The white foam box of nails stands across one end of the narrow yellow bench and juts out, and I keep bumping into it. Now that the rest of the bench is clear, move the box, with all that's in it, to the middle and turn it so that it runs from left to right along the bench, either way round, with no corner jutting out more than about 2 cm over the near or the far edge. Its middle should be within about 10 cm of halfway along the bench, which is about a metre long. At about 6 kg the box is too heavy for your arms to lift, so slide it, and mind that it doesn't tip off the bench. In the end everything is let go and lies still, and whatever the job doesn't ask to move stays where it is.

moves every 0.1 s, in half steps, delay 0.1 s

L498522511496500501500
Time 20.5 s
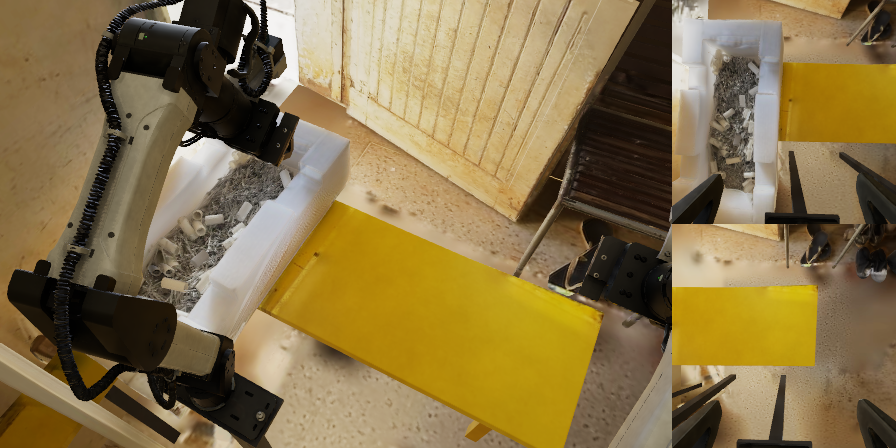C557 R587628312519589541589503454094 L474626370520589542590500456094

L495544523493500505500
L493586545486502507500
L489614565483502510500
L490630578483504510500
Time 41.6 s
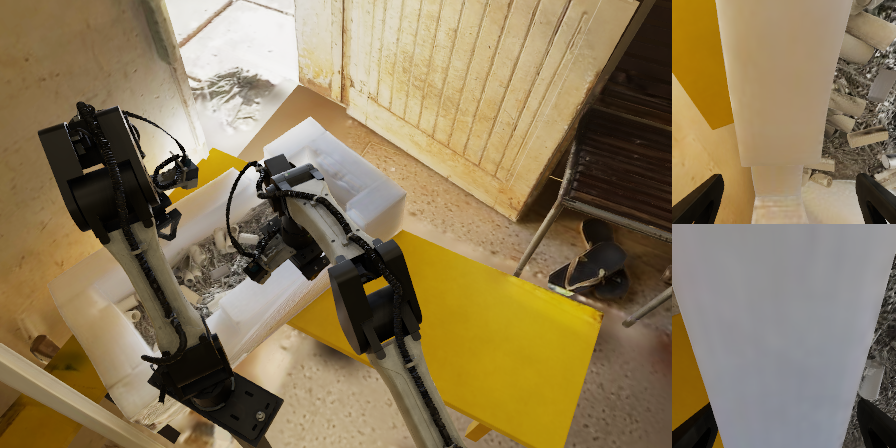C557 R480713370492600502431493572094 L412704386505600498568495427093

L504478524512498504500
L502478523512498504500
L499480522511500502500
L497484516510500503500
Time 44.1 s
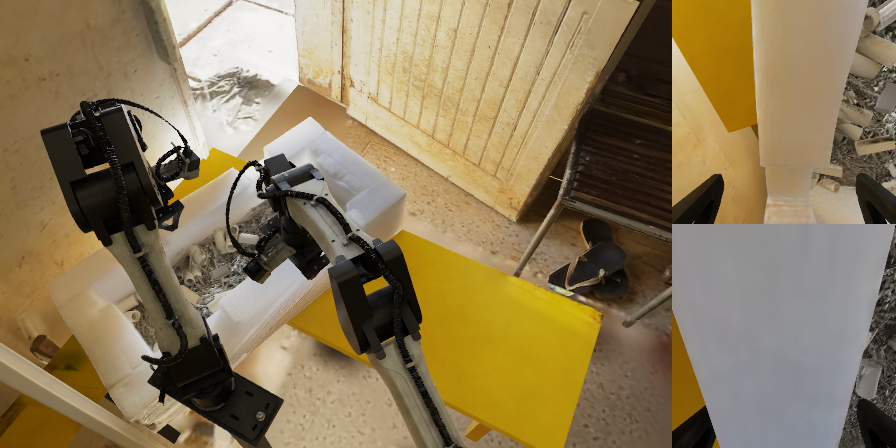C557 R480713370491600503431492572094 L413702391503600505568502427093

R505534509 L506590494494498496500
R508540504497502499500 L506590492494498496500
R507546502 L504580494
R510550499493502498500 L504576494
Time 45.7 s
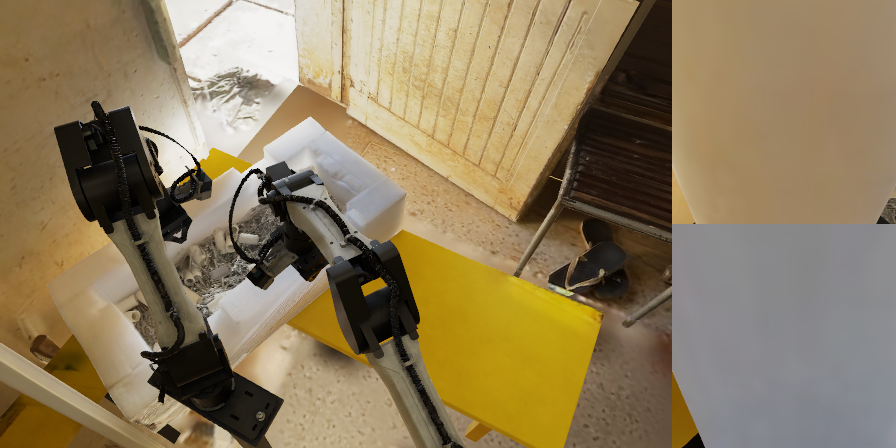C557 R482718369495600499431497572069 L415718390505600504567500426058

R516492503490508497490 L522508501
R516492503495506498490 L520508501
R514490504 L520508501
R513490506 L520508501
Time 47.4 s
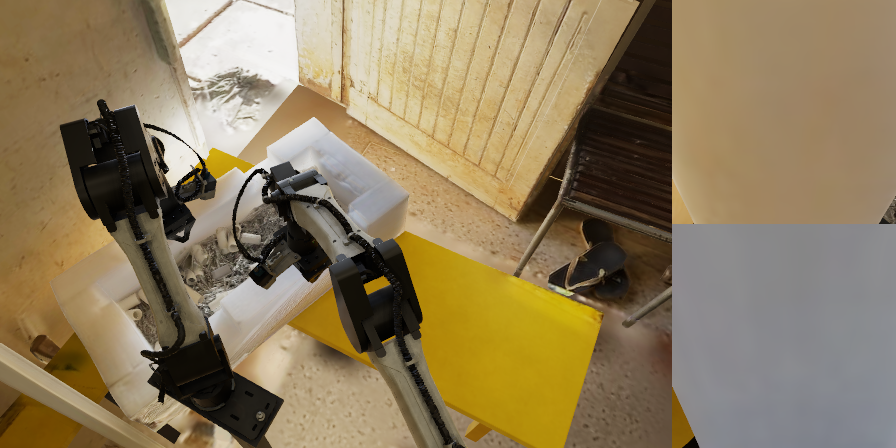C557 R483718368493600498433497574068 L417718391502600502566501425058

R599432450476554492490 L643460557513548472490
R599430444473558490490 L645462557515550469490
R587434441476556492490 L636466547514548467490
R577434441478554493490 L629460545514548467490
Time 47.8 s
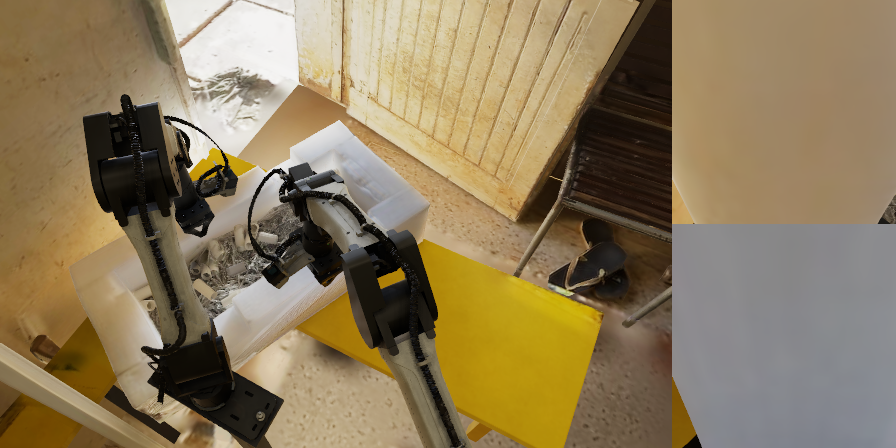C557 R490718366493600496440500580068 L426718394502600502560500420058

R575434437476556494490 L628460544513550470490
R577434436476558494490 L628464544513550470490
R571432437476556494490 L625462540513548470490
R568432433477558495490 L622460537513550470490
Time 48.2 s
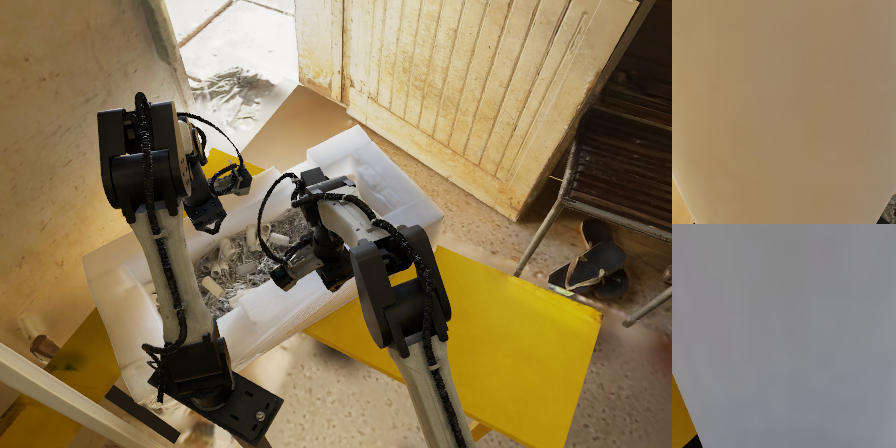C557 R495718364493600496446500584068 L434718396503600501553500415058

R565436432475558496490 L622464537513550470490
R562436431475558496490 L621464535511552471490
R559440432475560496490 L621468535511552471490
R558444431476560498490 L621466535511552471490
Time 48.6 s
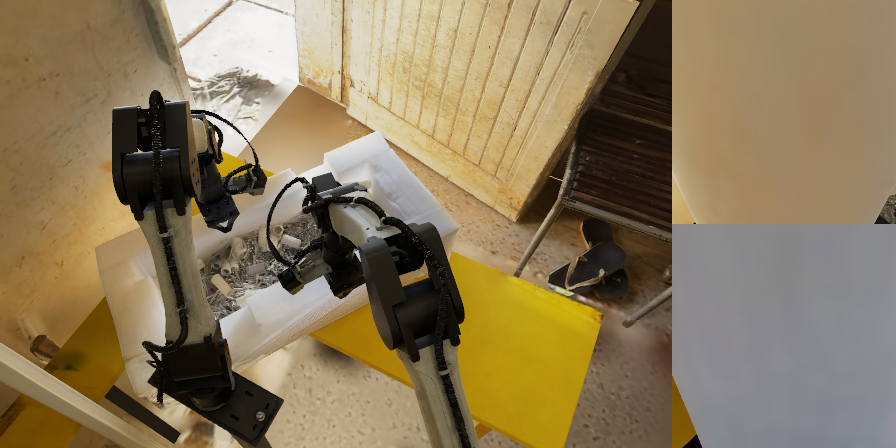C557 R499718360492600496453500588068 L440718398504600501547499412058

R557448429474562499490 L625466534511554471490
R555446427474564499490 L625464536511554471490
R553450428474564499490 L627464535511556471490
R551454429472564499490 L627462535511556471490
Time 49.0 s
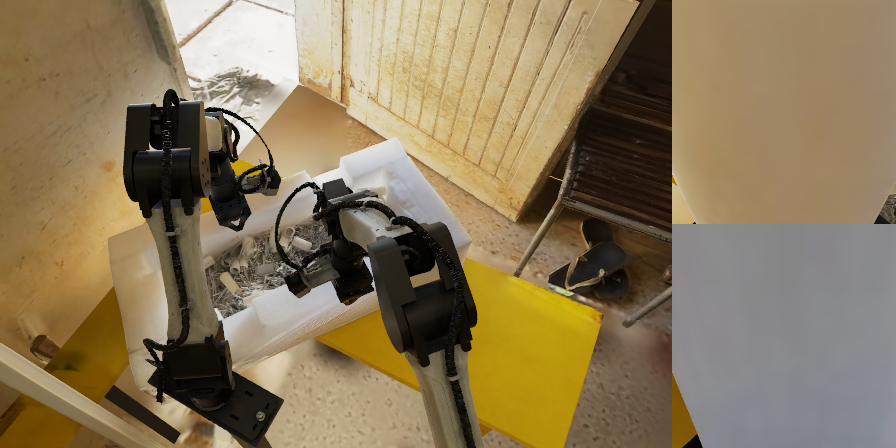C557 R503718357491600496460500592069 L447718399504600500540499408058

R551452429473566501490 L628468533508556469490
R549448429473566501490 L628466533508558469490
R547452428471566502490 L630470532508558469490
R546456426471566502490 L630474530508558469490
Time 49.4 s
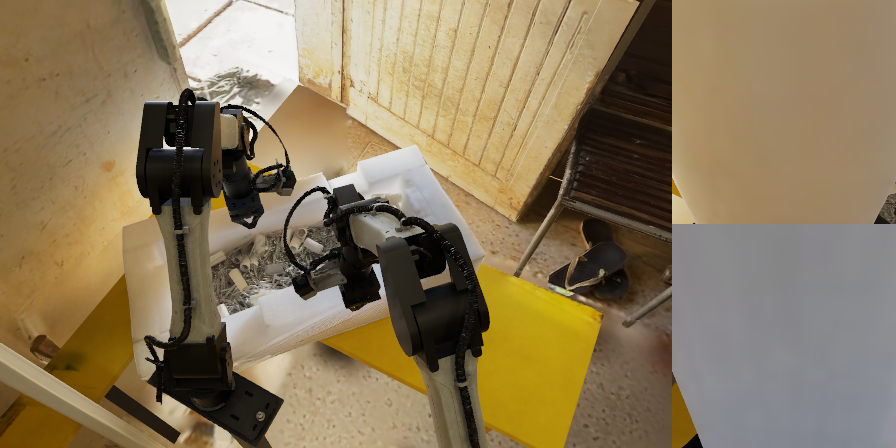C557 R507718355490599497468500595069 L454718401504600500531498405058

R544456427472566504490 L631472528508558469490
R544454427472568504490 L633472527508560469490
R543452430470568504490 L635470528508560469490
R541454430470568504490 L633474527508560469490
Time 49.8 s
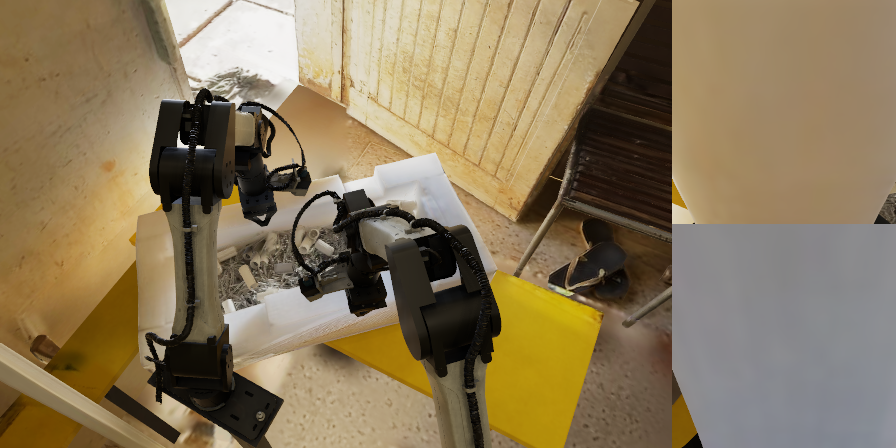C557 R510718352489599498476500597069 L462718402504600499523498403058

R540452433470568504490 L633470527508560469490
R537450432470568504490 L634468524506560470490
R538448433470568504490 L636464524506560470490
R538446433470568506490 L636462524506560470490
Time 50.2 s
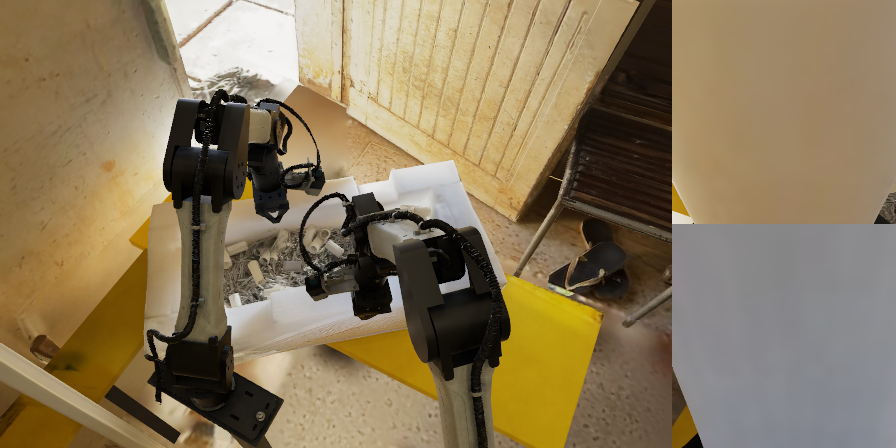C557 R513718351488599498485500599069 L468718404504600498515498401059

R535450432470568506490 L635464520506560470490
R533454433470568506490 L633468516506560470490
R530456434471566508490 L631470515506560470490
R528460435471566508490 L631474515504560471490
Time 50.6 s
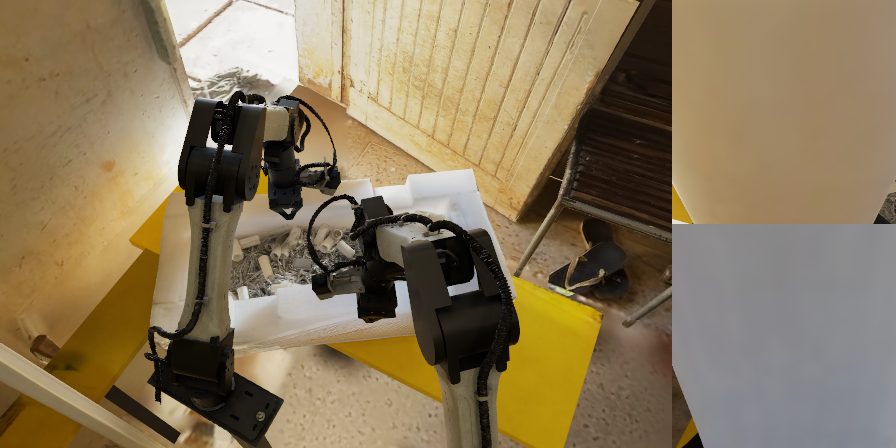C557 R515718349488599499493500600069 L476718406504600498506498400059

R528464437471566508490 L631476515504560471490
R528466437471566508490 L633478514504560471490
R528464435470568506490 L646474512504566469490
R530464434470572504490 L647470513504566471490
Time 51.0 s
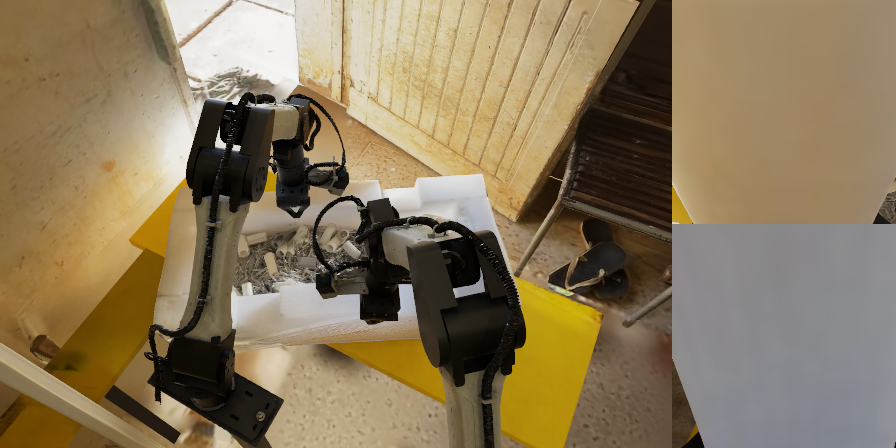C557 R517718349486599501499499600069 L480718408503600497501497400059

R527462433469566503490 L634470506504560471490
R526456431468568505490 L623466501504556469490
R523456428468564505490 L625462498504558469490
R522456431470564504490 L625464498504558469490
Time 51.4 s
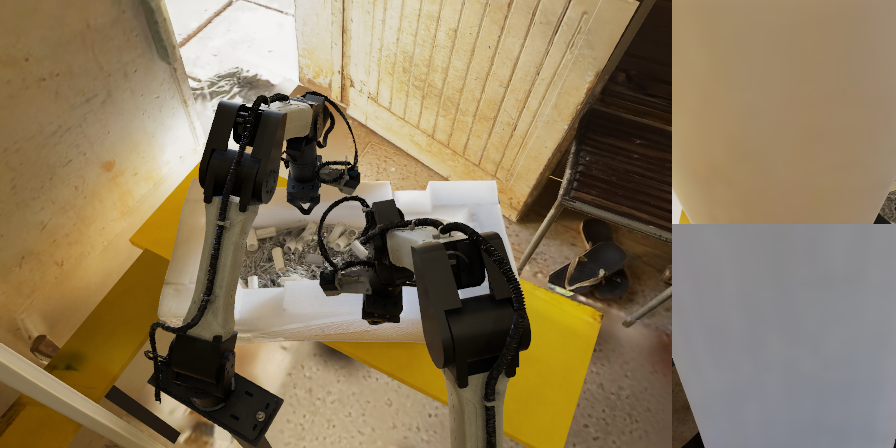C557 R518718348486599502506499600069 L486718410502600497494497400059

R519452434470562504490 L618462498504556469490
R518452436470558504490 L609462497502552470490
R516456439470558504490 L607464498502552470490
R516462439470558506490 L607466498502552470490
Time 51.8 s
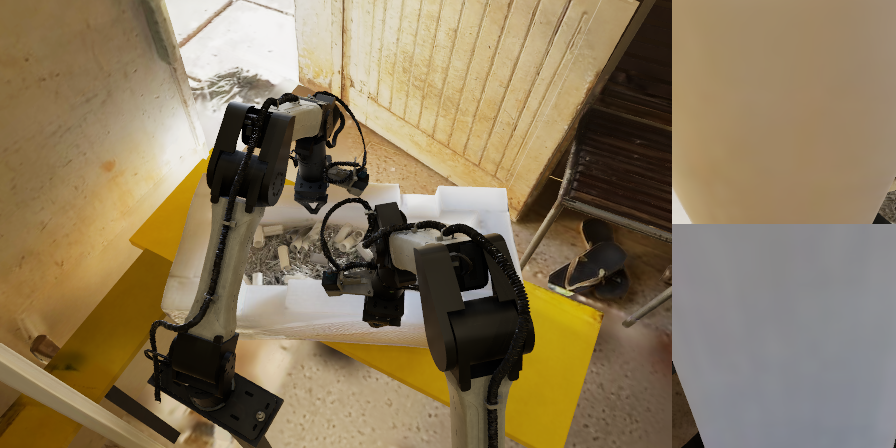C557 R519717347486599502511500599069 L490718410503600497489497401059

R516460439470556506490 L602464495503550471490
R515462440472554506490 L598464495503548471490
R515462440472552506490 L594466494503546471490
R515462440472552506490 L594464494503546471490
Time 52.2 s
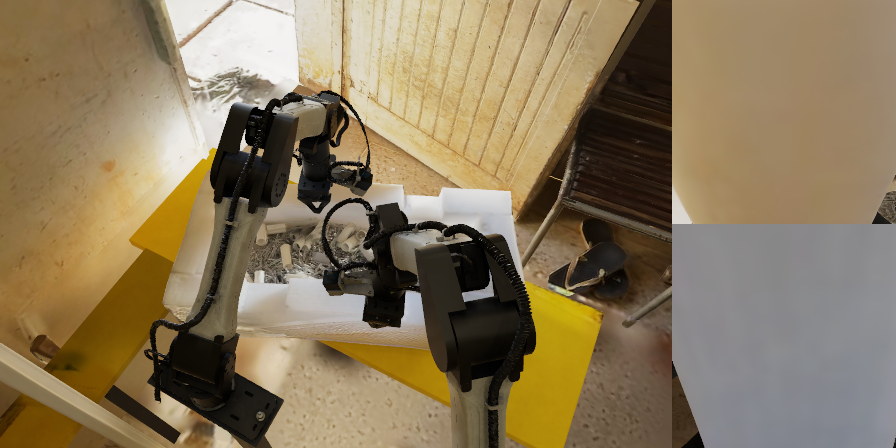C557 R520717347486599502513500599069 L492718411503600497487497401059

R513462442472552506490 L592464495503546471490
R513462442472552506490 L592464495503546471490
R513462442472550506490 L589464494503544471490
R513460442472550506490 L589460494503544471490
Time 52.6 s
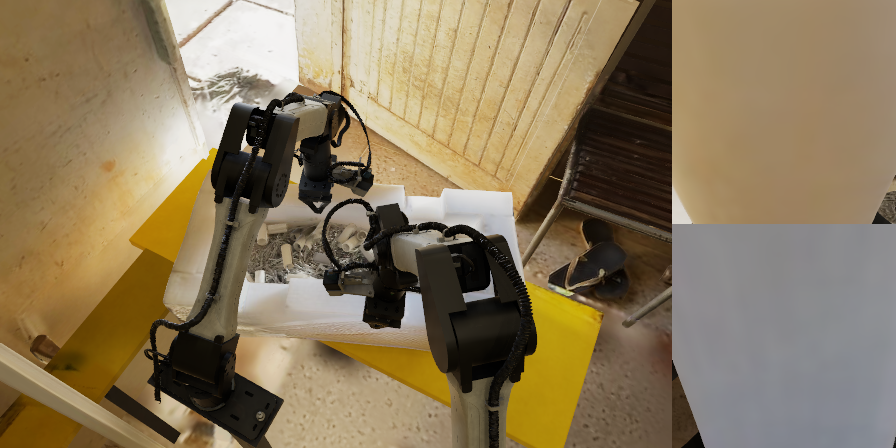C557 R520717346486599502514500599069 L492718410503600496486497401059

R512458445472548506490 L585460495503544471490
R513458447472548506490 L583456496503542471490
R513460447472548504490 L583456496503542471490
R513458447472548504490 L583456496503542471490
R513460447472548506490 L583456496503542471490
R513460447472548506490 L583454496503542471490
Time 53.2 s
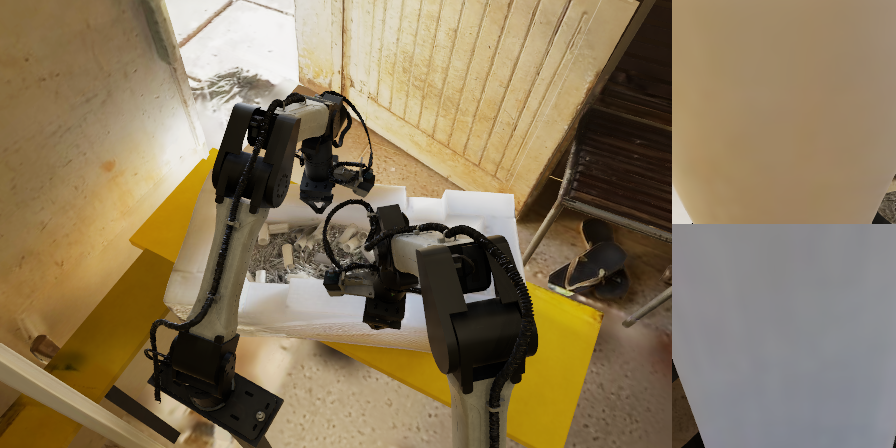C557 R520717346486599502515500599069 L493718410503600496485497401059

R511460447472546504490 L577456496503540471490
R509466452472542506490 L567460497503536473490
R504470458474536505490 L555462500502534476490
R502476465479532505490 L543464502503528478490
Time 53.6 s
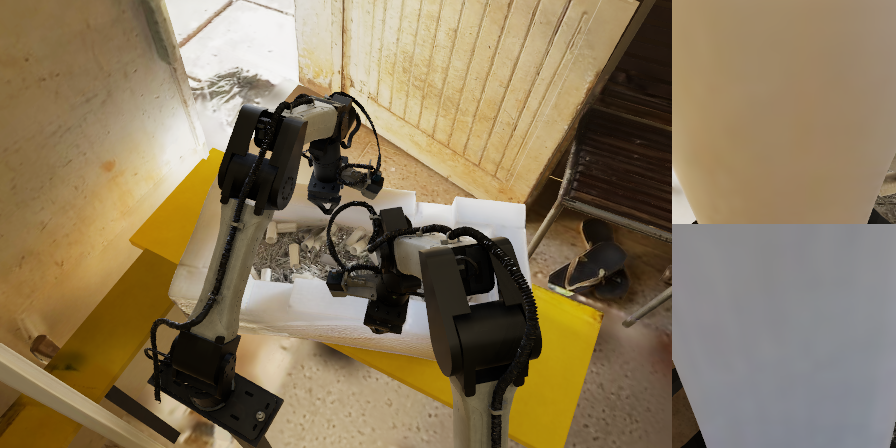C557 R521717344486599500522503597070 L499718409506600496479498402059

R499480468480528505490 L535468502501526480490
R499482468481528507490 L533470503502526482490
R499484468481528507490 L533470503502526482490
R493486469482526509490 L541472502503528480490
R487490469484524510490 L550474503503528480490
R482492466487524511490 L562476501503532480490
R477496466488524513490 L573478502505534479490
R471500466489524512490 L587480501505538479490
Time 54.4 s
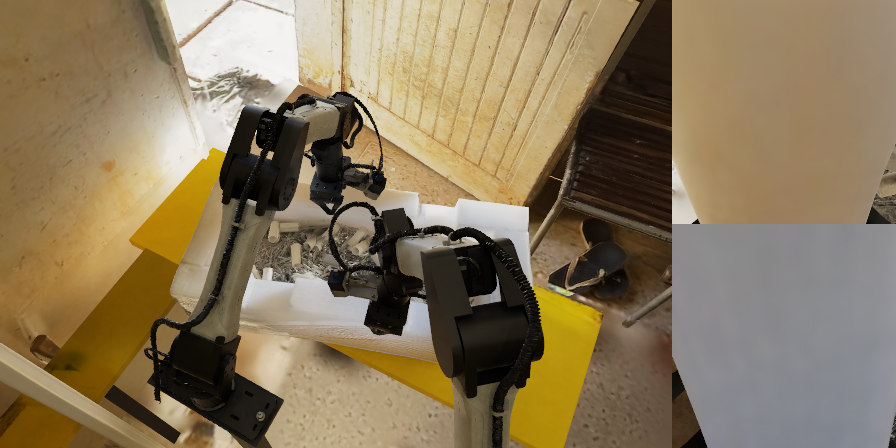C557 R521717343485599500524503597070 L500718409507600496477498403059

R463502468490522514490 L594480503505540479490
R456506471493520515490 L601484502507540478490
R448506474495518517490 L606482500507542478490
R441506477495514517490 L608482500507540478490
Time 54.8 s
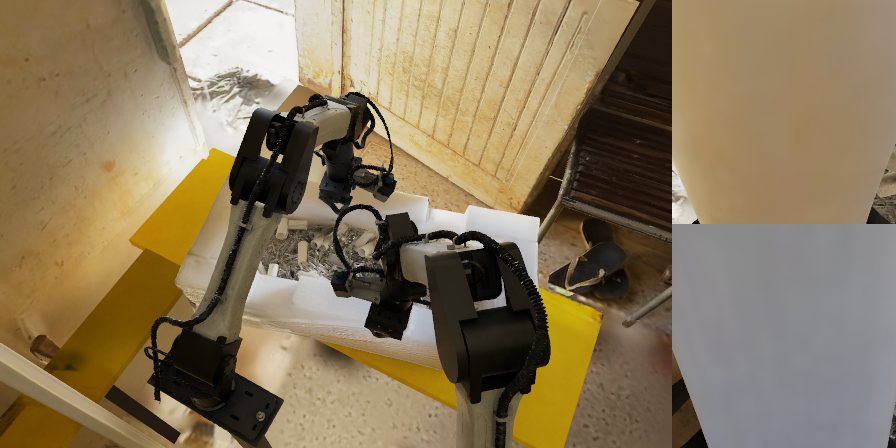C557 R522717342484599503531502595070 L506718409507600495470497405059

R438512482498512518490 L614484500509542478490
R436512482497512516490 L612482498509542478490
R434512483497512516490 L609484495506542476490
R433512484497512516490 L608482493506542476490
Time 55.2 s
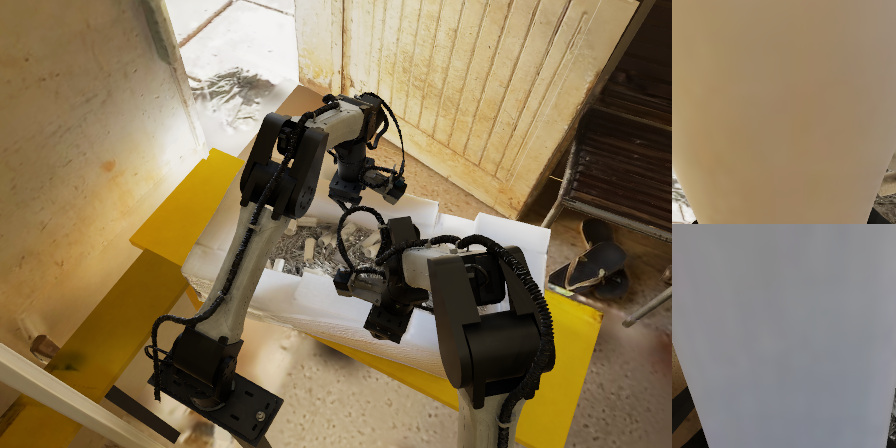C557 R522717341483598505538502592070 L511718410505600495463498407059

R431514484497512516490 L607484491506542476490
R431518484497512516490 L603486491506540476490
R428514483497510516490 L602482489506540476490
R428512483496510514490 L602486487504540475490
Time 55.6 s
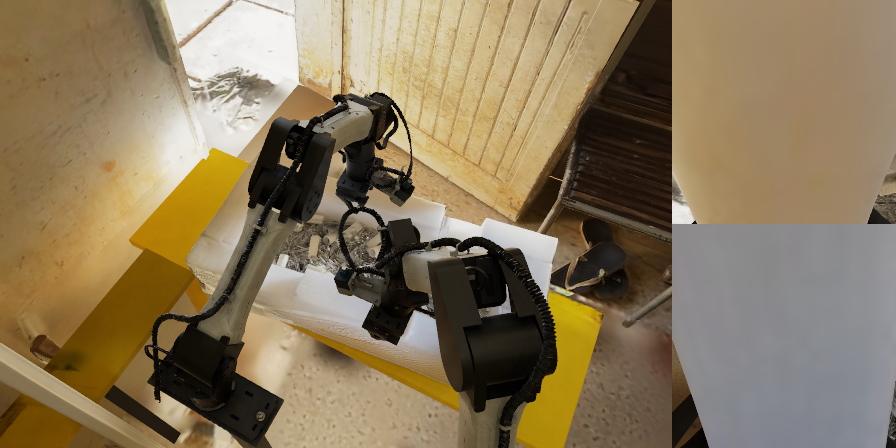C557 R522717341483598507543501590070 L515718410505600495457498410059

R428510483496510514490 L598486489504538475490
R429510485496508514490 L595490487504536475490
R429512485498506513490 L593492488504536475490
R431510486496504514490 L590490489504532475490
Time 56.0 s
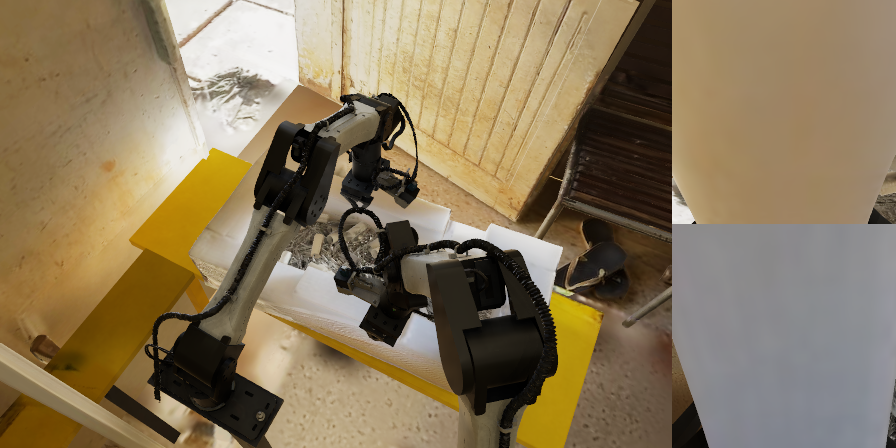C557 R522717340483598508548501588070 L517718410504600495453497412059

R431506486496502514490 L587488488504532475490
R433502486496500514490 L581484490504528475490
R433502486496500514490 L581484490504528475490
R433502486496500514490 L581484490506528475490
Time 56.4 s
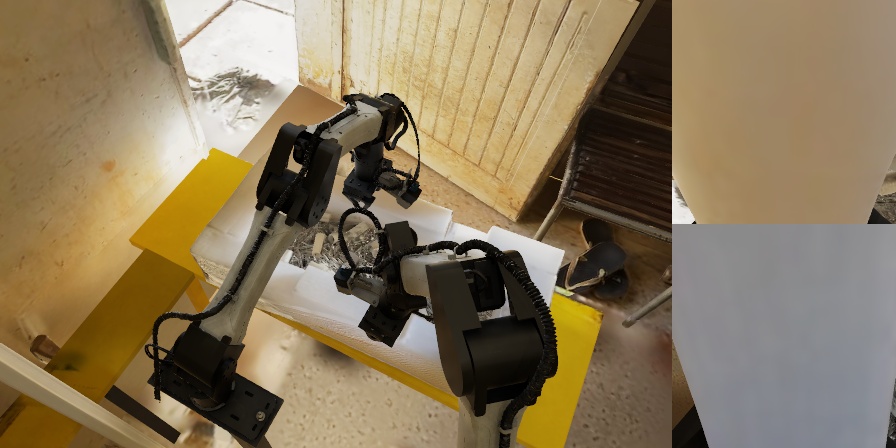C557 R521717340483598508549501587070 L518718410504600495451497413059

R434500487496498514490 L580484491506528475490
R434500487496496514490 L578482491506526475490
R435498489496496514490 L575480490504526475490
R435496489496496514490 L575478490504526475490
R435496489496496514490 L575476490504526475490
R435496489496496514490 L576474492506526475490
R435498489496496514490 L576472494506526475490
R435498489496496514490 L576470494506526475490
R435498489496496514490 L576470494506526475490
R435500489496496514490 L576468494506526475490
R435500489496496514490 L576468494506526475490
R435500489496496514490 L576468494506526475490
R435500489496496514490 L576466494506526475490
R450500492500498511524 L557472494504520482536
